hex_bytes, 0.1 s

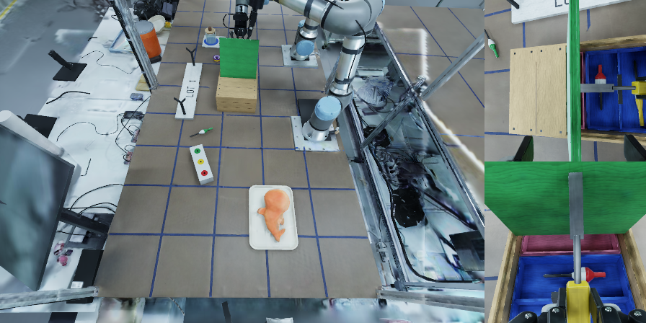R 9 802 1252, -3 72 -69, -100 0 4, 22. L 59 657 1168, -23 93 -29, 4 30 95, 85. Camera 1014, 3 87 48, 100 -3 0

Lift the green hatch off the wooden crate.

800800800800800800FEF80C7FE84381580080279B
